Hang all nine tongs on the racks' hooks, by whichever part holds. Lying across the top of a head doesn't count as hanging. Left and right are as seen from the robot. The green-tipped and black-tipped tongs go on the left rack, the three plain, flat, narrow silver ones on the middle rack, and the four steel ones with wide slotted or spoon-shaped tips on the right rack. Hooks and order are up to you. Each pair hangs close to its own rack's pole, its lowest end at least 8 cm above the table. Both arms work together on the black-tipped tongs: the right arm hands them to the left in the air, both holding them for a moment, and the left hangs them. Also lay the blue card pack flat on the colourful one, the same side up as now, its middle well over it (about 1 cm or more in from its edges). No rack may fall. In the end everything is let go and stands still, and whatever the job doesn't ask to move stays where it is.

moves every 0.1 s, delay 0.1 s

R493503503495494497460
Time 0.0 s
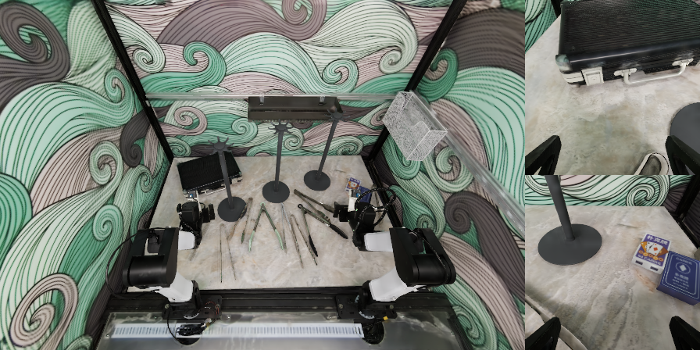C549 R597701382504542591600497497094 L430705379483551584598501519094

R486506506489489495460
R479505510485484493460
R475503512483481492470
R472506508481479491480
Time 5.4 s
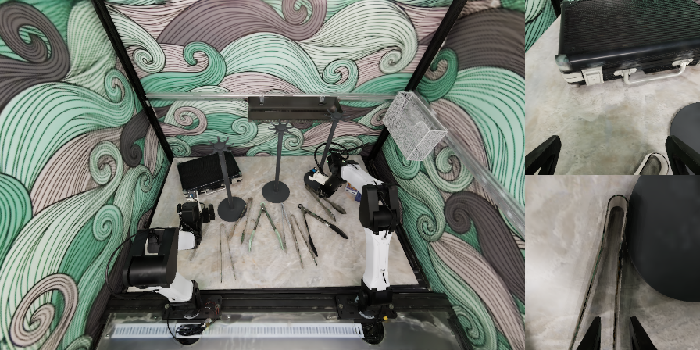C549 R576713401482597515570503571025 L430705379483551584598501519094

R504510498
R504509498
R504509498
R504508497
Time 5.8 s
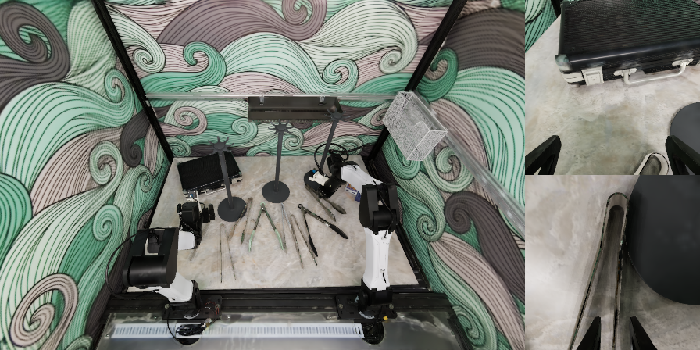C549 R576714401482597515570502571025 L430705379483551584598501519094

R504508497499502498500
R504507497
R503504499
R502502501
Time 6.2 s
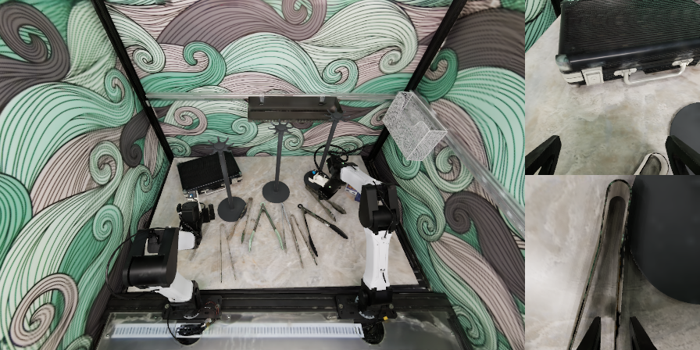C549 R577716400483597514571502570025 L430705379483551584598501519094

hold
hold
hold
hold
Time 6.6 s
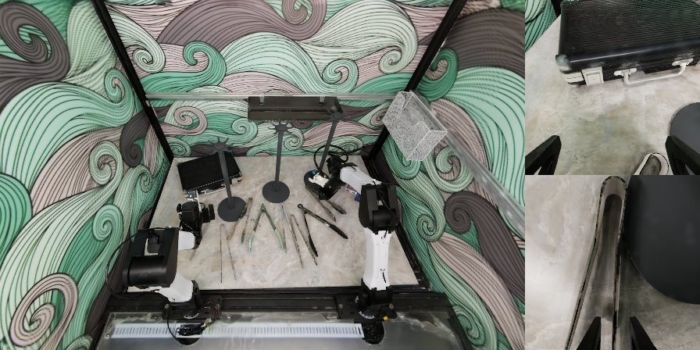C549 R577716401484598515572502570025 L430705379483551584598501519094

R500500499500500500476
R500499499500500500476
R500500499500500500492
hold
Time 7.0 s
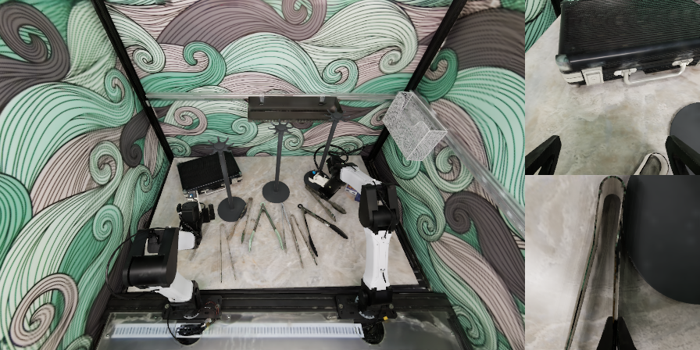C549 R577716401484598515572501570003 L430705379483551584598501519094

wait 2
R500485499
R500470499
R498454502505503499498
R496440509512506498498
R493431512520509496498
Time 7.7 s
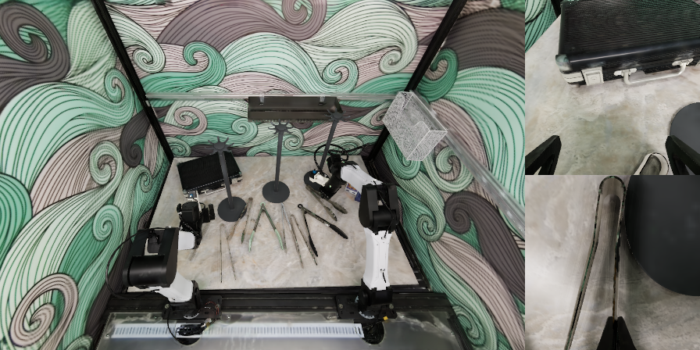C549 R577714400485598513573502569003 L430705379483551584598501519094

R489425514525511496498
R488428513528512496498
R488435515529514496498
R489441514529515496498
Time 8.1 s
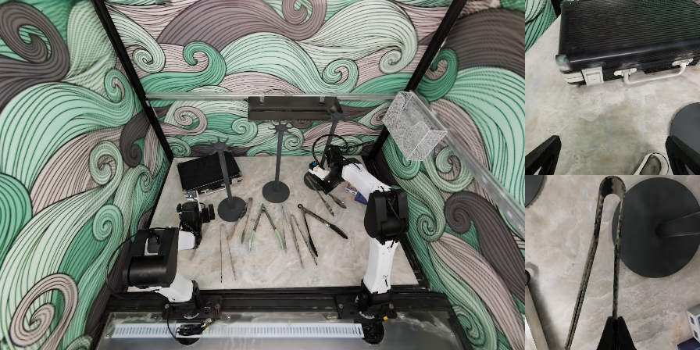C549 R574698400492594532577486562003 L430705379483551584598501519094

R489441514530515496498
R489440513532515497498
R489437513534515497498
R490436512535516498498
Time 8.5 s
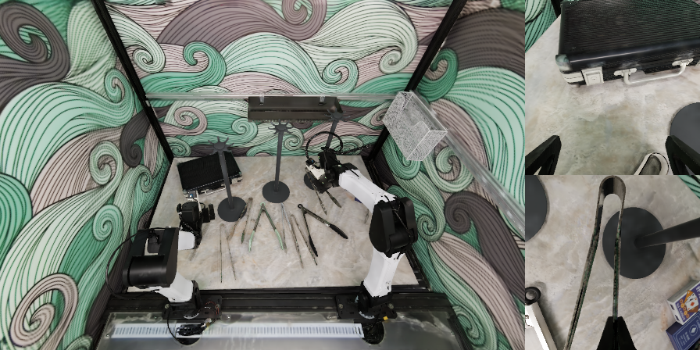C549 R569688400502586551582470549003 L430705379483551584598501519094

R490435512536516498498
R491436510536516499498
R492436509536516499498
R492434507537516499498
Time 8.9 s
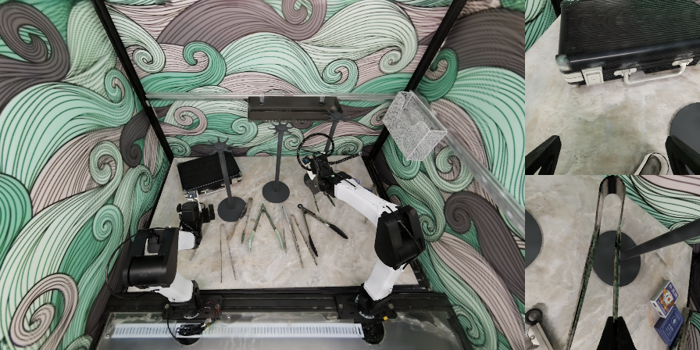C549 R563680399512571569583455532003 L430705379483551584598501519094

R493433506538517500498
R494432504538517500498
R495430503538517501498
R496429502538518502498
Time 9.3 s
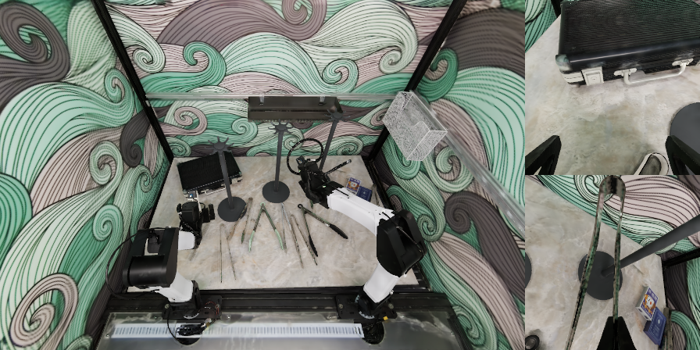C549 R558672399524551583582444512003 L430705379483551584598501519094

R496428501538518502498
R497428500538518502498
R497432499536518502498
R498438499534520503498
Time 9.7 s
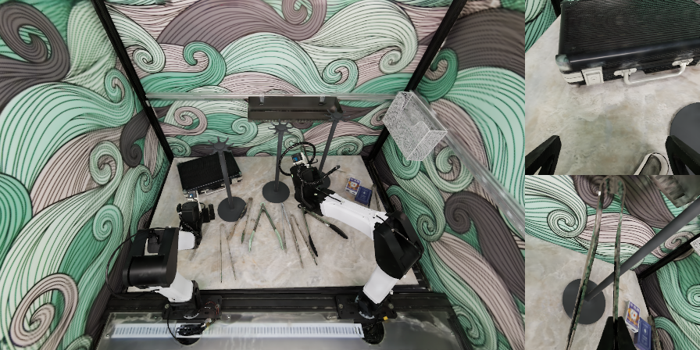C549 R554659399534525591580442485003 L430705379483551584598501519094

R498442499532521504498
R501441499530522507498
R503435498530522511498
R508430499530521516498
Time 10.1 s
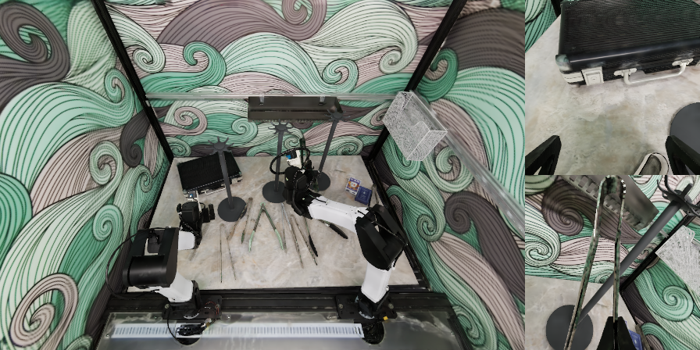C549 R551650401549502587573444460003 L430705379483551584598501519094

R512433498529521519498
R517444501525519519498
R521455504522517518498
R524468509517513515498
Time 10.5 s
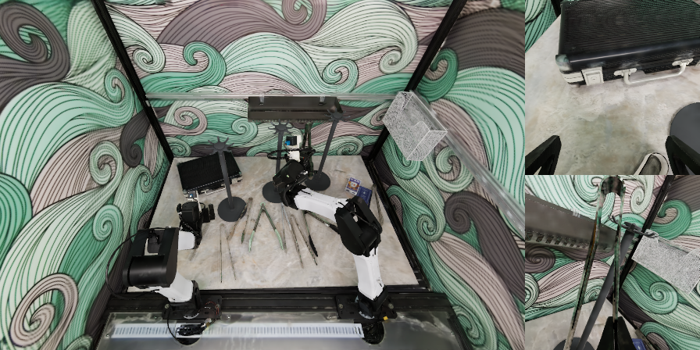C549 R551637404566489575568466435003 L430705379483551584598501519094

R525476513513511512498
R521482512510508508498
R516482510507504505498
R512483507505501503498
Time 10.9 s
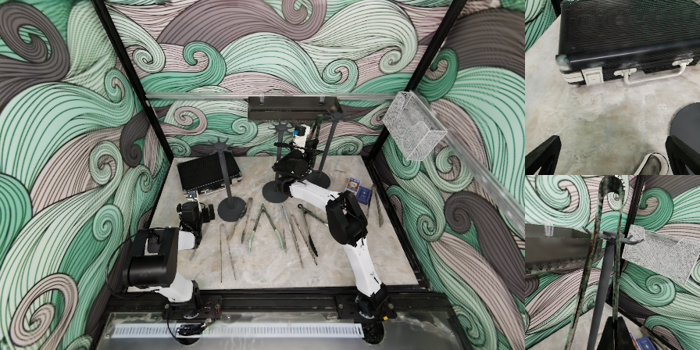C549 R557633409575489565563481425003 L430705379483551584598501519094

R511482505504500502498
R511479503504499502498
R511475502505499502498
R512471500506499502498
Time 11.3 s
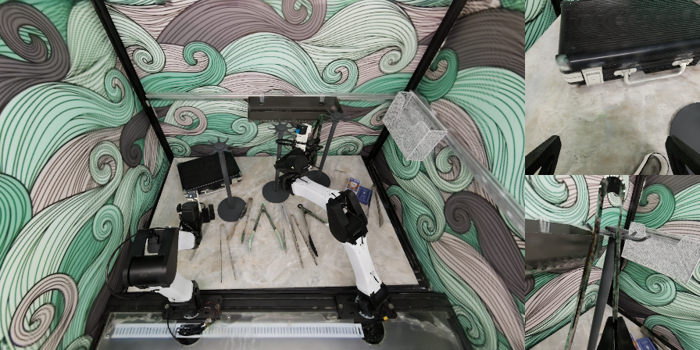C549 R559635413576490564561479424003 L430705379483551584598501519094

R512466499507498503498
R512464498508498503498
R510463496509498503498
R508466496509497503498
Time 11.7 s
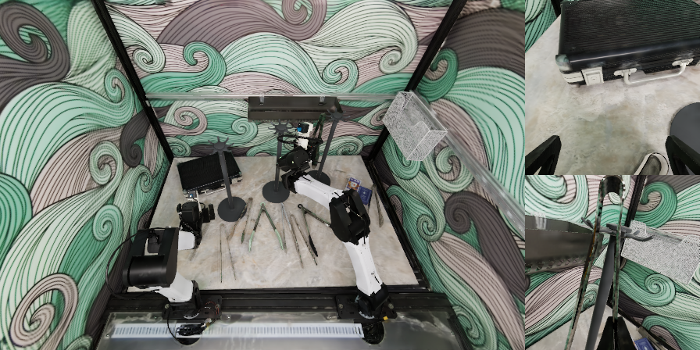C549 R561635414577491563560477423003 L430705379483551584598501519094

R505468496508497502498
R505468495508497502498
R506467494508497502498
R506467494509497503498
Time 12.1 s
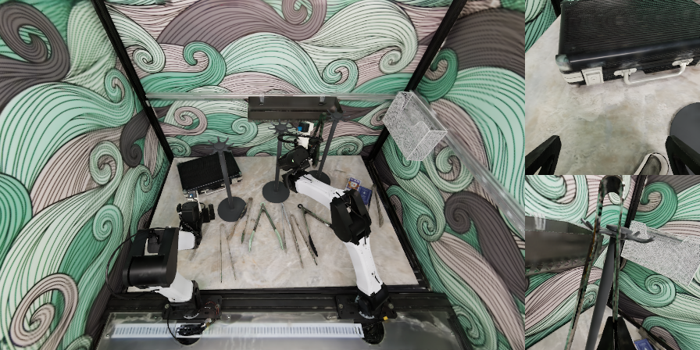C549 R561634415577491564561477424003 L430705379483551584598501519094

R505470494508498503498
R504480496506499502498
R501492499
hold
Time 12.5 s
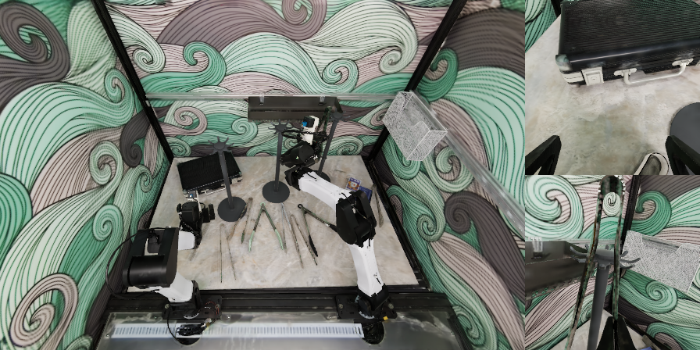C549 R563626413576489564563485424003 L430705379483551584598501519094

R499502501
R499502501
R499503502
R499505502
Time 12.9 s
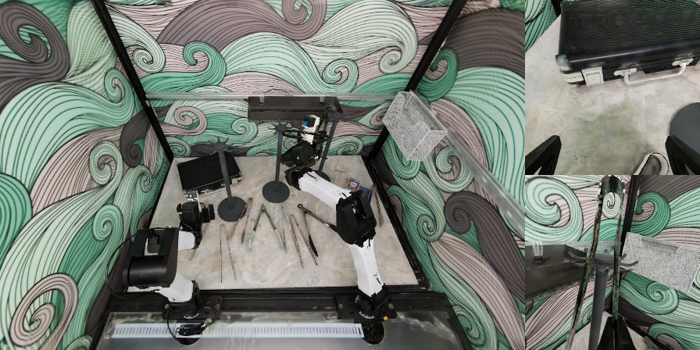C549 R563625413576488564563486423003 L430705379483551584598501519094

R498506502
R498507503
R498507503
R498507503
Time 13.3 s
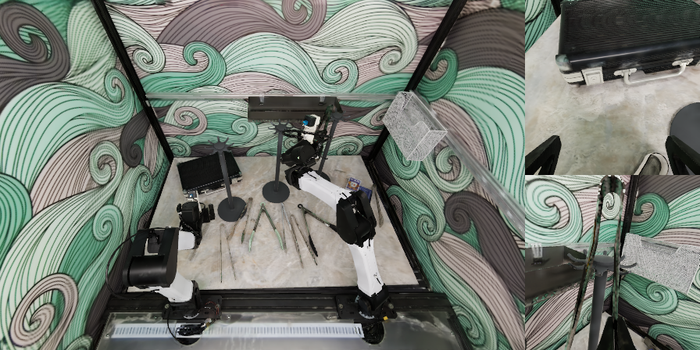C549 R563625413576488564563486423003 L430705379483551584598501519094

R498507502
R499505501
R500502500
hold
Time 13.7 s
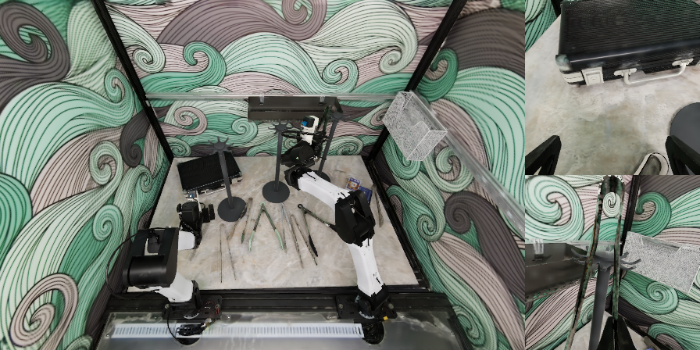C549 R563626413576488564563485423003 L430705379483551584598501519094

hold
R505500504
R510499508499500499498
R516499513
R520497515
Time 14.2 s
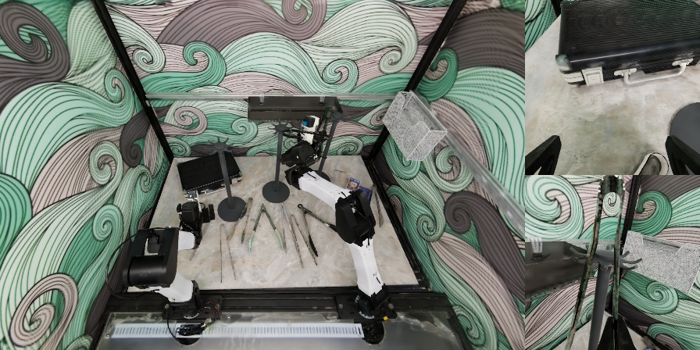C549 R564627415576488564562484423003 L430705379483551584598501519094

R519497514
R516496512
R509503506502497501498
R504510502502497502498
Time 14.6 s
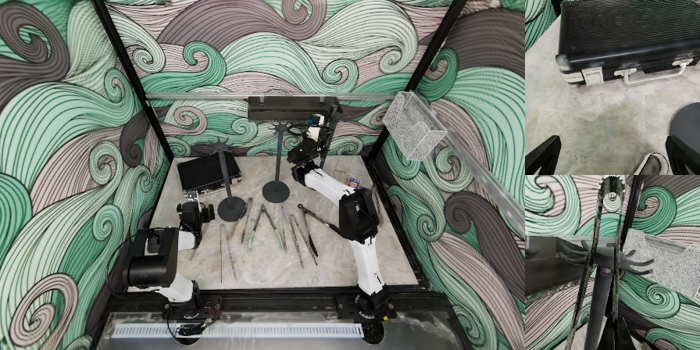C549 R571630420577488563561481423003 L430705379483551584598501519094

R499517498502498502498
R498518495502498502498
R498512495503499502498
R499511495503499502498
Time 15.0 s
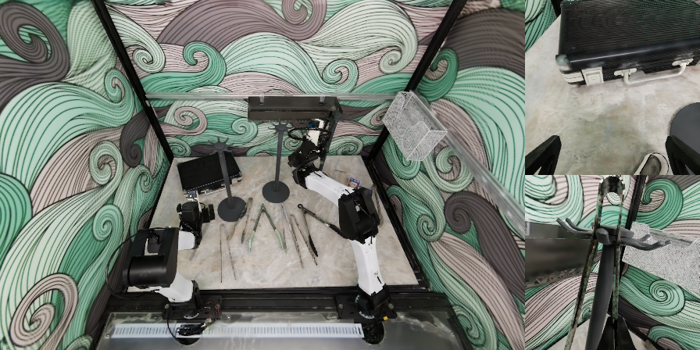C549 R571636421576489564562480424003 L430705379483551584598501519094

R499509495504500502498
R499512495
R498513496
R497515497
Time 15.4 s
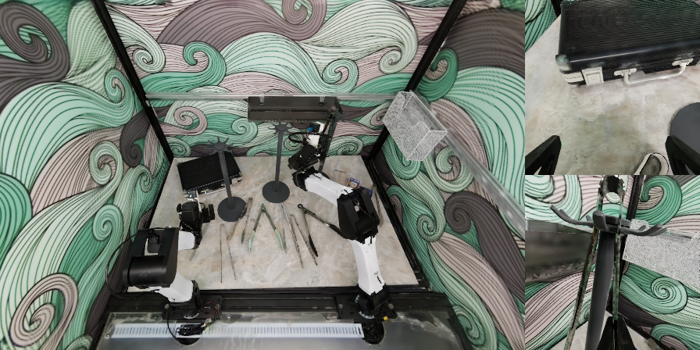C549 R571638420576488564562483423003 L430705379483551584598501519094

R497515497
R497515497
R498515497
R498512497
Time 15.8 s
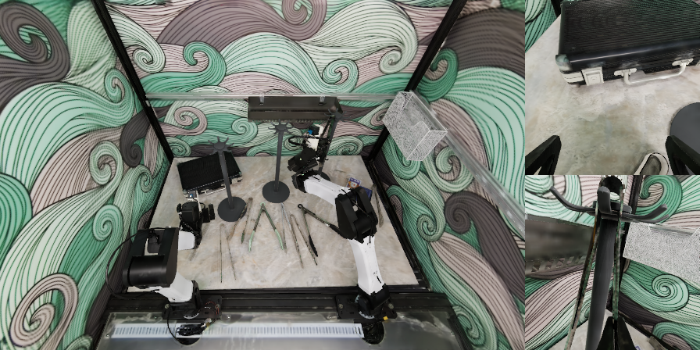C549 R571640420576488564562484423003 L430705379483551584598501519094

R498510497
R498508498
R498508498
R498508498
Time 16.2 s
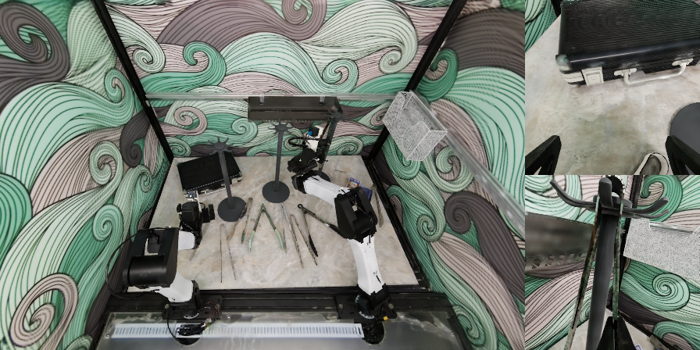C549 R571641420576488564562485423003 L430705379483551584598501519094

R498507498
R498507498
R499506498
R499506499
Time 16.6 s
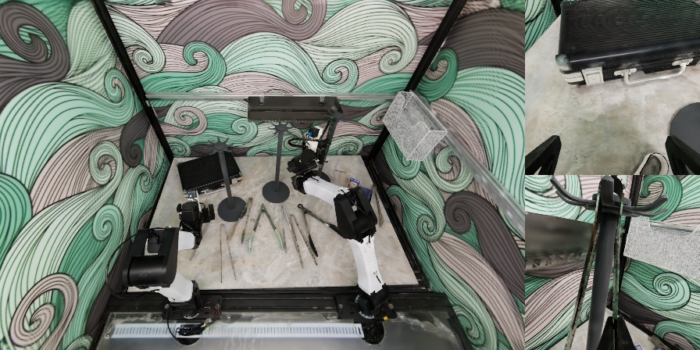C549 R571642419576487564563485423003 L430705379483551584598501519094

R500502499
hold
hold
R501500499499500500517
R501500500499500500517
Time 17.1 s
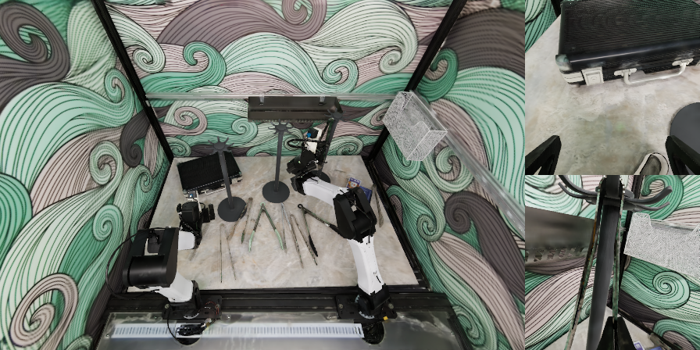C549 R570643419576488564562484424005 L430705379483551584598501519094

R501500500499500500513
hold
R500497500
R501497500
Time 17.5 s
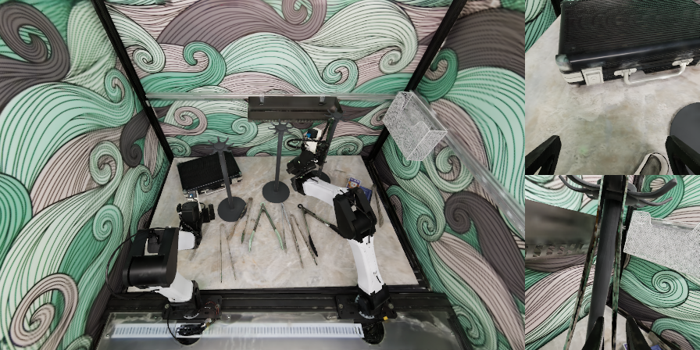C549 R570644419576489564562483423019 L430705379483551584598501519094

R496496495
R491496491
R482496484
R475495479
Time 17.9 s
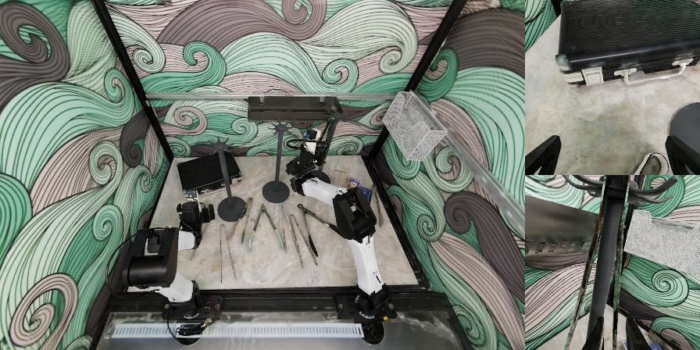C549 R569644418576489564562482424019 L430705379483551584598501519094

R481510478496497499500
R490528481489494497500
R500529487488494496500
R510519488491494502500
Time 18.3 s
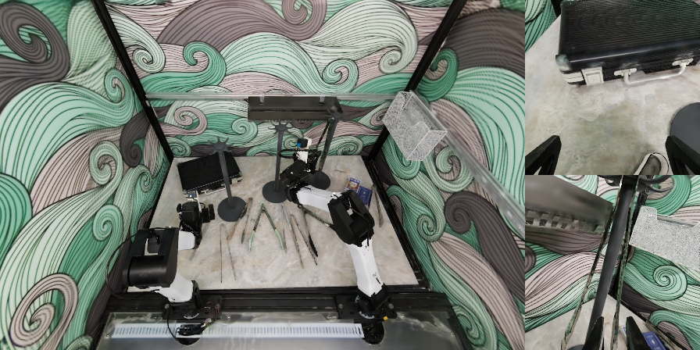C549 R562652412572492569565473429019 L430705379483551584598501519094

R516513488493493506500
R521521487491491507500
R518518492493493506500
R520523493492494508500
